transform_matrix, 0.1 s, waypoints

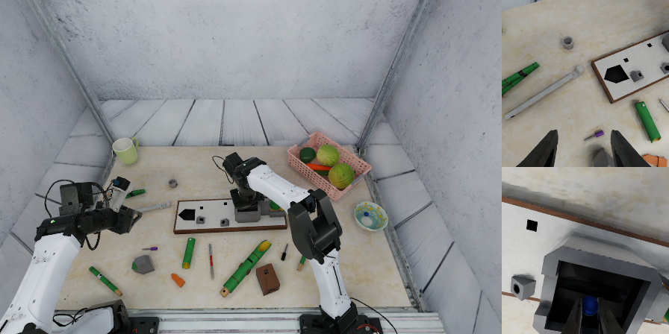R 374 -51 86, 18 3 -98, 29 -96 2, 15. L 285 299 190, 62 -25 -74, -37 -93 0, 53. Camera -127 -64 881, 65 0 -76, -1 -100 0
right matrix: 0.939 0.293 0.182 0.374 0.292 -0.956 0.033 -0.051 0.183 0.022 -0.983 0.086; gripper: 0.015
left matrix: 0.689 -0.374 0.621 0.285 -0.278 -0.927 -0.250 0.299 0.670 0.000 -0.743 0.190; gripper: 0.053

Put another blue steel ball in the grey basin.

right matrix: 0.932 0.296 0.212 0.379 0.289 -0.955 0.061 -0.049 0.220 0.004 -0.975 0.088; gripper: 0.000
left matrix: 0.685 -0.376 0.624 0.285 -0.281 -0.927 -0.250 0.299 0.672 -0.004 -0.740 0.190; gripper: 0.052
